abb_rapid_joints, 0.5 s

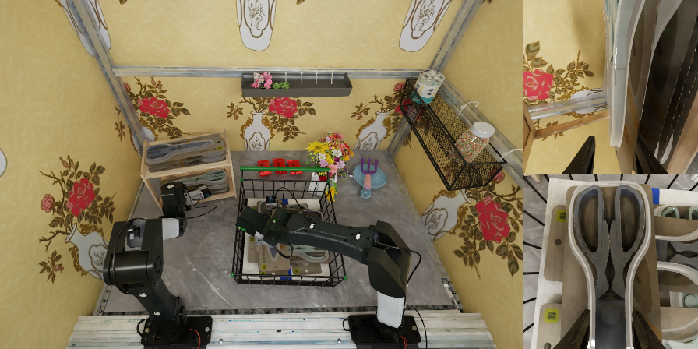R joints 63 110 89 -55 28 57, 266 21 114, 51 -4 -86, 1 -100 5, 38. L joints 5 98 40 34 -6 86, 454 364 105, 89 19 -41, -39 -10 -91, 35. Camera -127 57 884, 64 0 -77, -1 -100 0
T_ROB_R: MoveAbsJ [62.5,109.9,88.9,-55.2,28.3,57.1], vmax, fine, tool0;
T_ROB_R: g_MoveTo 37.9;
T_ROB_L: MoveAbsJ [4.6,97.8,40.0,33.8,-6.4,85.7], vmax, fine, tool0;
T_ROB_L: g_MoveTo 35.5;

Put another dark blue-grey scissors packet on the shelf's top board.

T_ROB_R: MoveAbsJ [59.8,105.1,95.0,-58.0,21.8,39.1], vmax, fine, tool0;
T_ROB_R: g_MoveTo 0.0;
T_ROB_L: MoveAbsJ [2.9,83.4,29.9,27.1,-0.9,87.8], vmax, fine, tool0;
T_ROB_L: g_MoveTo 36.3;
